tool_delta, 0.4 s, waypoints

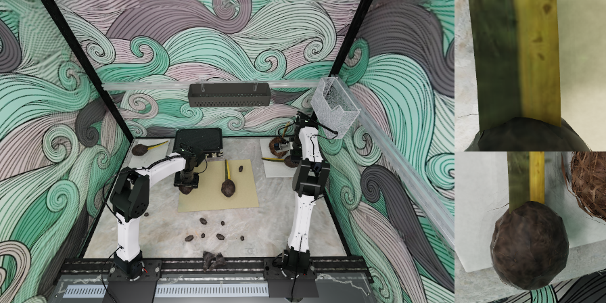R 349 763 631, 12 98 18, 11 -19 97, 91. L -213 813 475, -21 98 7, 98 21 1, 66. Camera 880, -1 76 65, 100 1 0

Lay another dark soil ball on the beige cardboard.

R499500517499500500501 L500503510499500501495
